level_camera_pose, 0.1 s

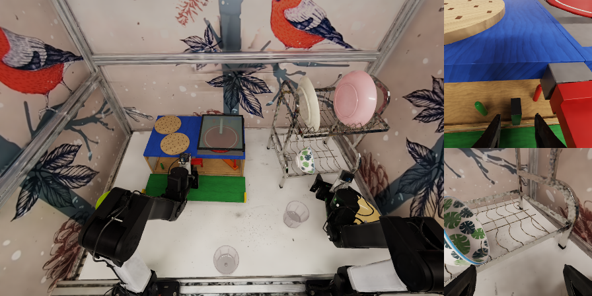R 423 687 402, 32 24 92, 94 7 -35, 90. L -141 710 476, 10 41 91, 99 -1 -10, 36. Camera 797, -1 77 64, 100 1 0
R606672351532524592594507465090 L465678369510541591599499490036

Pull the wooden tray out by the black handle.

L465680371510542590599501488036
